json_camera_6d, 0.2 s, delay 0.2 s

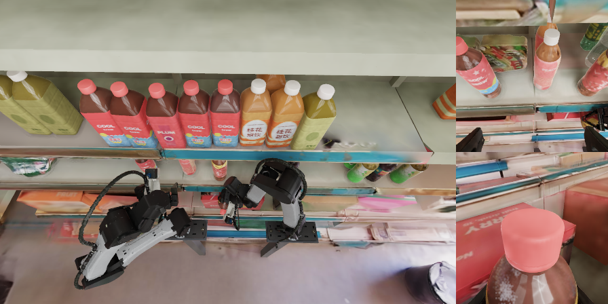R -14 232 1071, -50 26 83, -85 -35 -40, 63. L -232 119 785, 5 -45 89, 100 3 -4, 93. Camera 1297, 0 -51 -86
{"right": {"position": [-0.014, 0.232, 1.071], "rotation": [-0.185, 0.898, -0.399, -0.847, -0.352, -0.398], "gripper": 0.063}, "left": {"position": [-0.232, 0.119, 0.785], "rotation": [0.009, -0.894, -0.448, 0.999, 0.029, -0.038], "gripper": 0.093}}

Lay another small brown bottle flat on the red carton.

{"right": {"position": [-0.012, 0.241, 1.078], "rotation": [-0.147, 0.908, -0.392, -0.857, -0.315, -0.407], "gripper": 0.023}, "left": {"position": [-0.232, 0.119, 0.785], "rotation": [0.009, -0.894, -0.449, 0.999, 0.029, -0.038], "gripper": 0.093}}
